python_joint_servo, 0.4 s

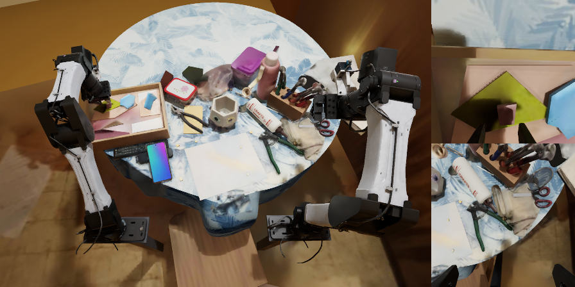R joints -13 78 97 -84 -7 -12, 274 -355 301, 44 2 -90, 0 -100 -2, 95. L joints 13 135 124 -69 0 -1, 489 422 87, 18 4 -98, 23 -97 1, 33. Camera -127 -16 857, 48 -1 -88, -1 -100 1
right.servo_j([-0.234, 1.355, 1.692, -1.471, -0.119, -0.211])
right.gripper.move(0.095)
left.servo_j([0.232, 2.350, 2.170, -1.208, 0.006, -0.013])
left.gripper.move(0.033)

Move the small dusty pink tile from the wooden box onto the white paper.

left.servo_j([0.229, 2.361, 2.170, -1.211, 0.006, -0.015])
